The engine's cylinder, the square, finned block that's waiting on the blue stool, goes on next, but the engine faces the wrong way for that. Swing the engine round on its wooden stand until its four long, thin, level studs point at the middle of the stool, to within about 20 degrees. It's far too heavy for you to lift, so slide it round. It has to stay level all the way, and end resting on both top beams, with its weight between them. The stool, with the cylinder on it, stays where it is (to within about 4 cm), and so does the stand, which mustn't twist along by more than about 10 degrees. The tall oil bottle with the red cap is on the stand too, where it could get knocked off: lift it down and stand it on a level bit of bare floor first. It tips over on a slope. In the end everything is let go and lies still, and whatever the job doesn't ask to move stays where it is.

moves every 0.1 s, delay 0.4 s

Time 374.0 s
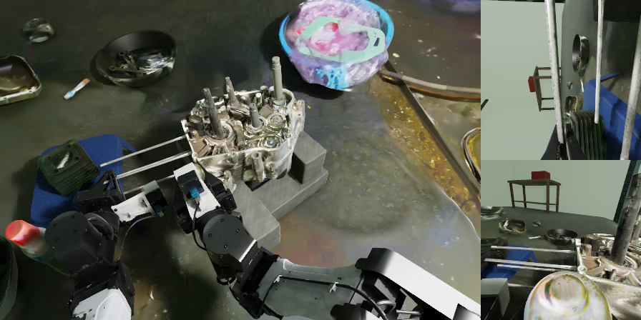C554 R469627339453495588588490546045 L426633343486507599501600493007

R492499513 L498489503504501502500
R492499513500499500490 L498489503504501502500
R492499513 L498489504503501502500
R493499511 L499490502
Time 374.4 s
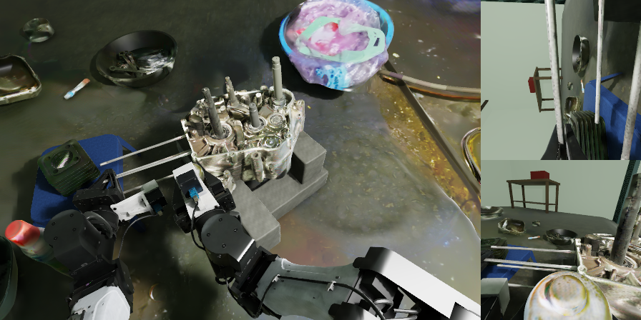C554 R469627339454495589588490546045 L426633344487507599501600493007

R494499509 L499492501501500501500
R496499507 L499494500
R497500505501498501490 L500496499499500500500
R498500504 L500498498
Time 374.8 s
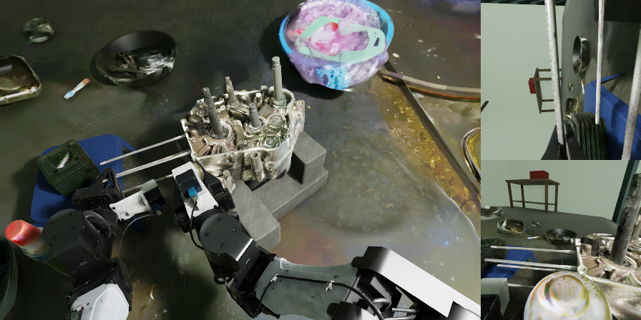C554 R468627340454495589589490545045 L426633345488507599501600493007

R499500502 L500500498498500499500
R499500502 L500499498
R499500502 L500499498
R499500502 L500499498
R499500502 L500499498
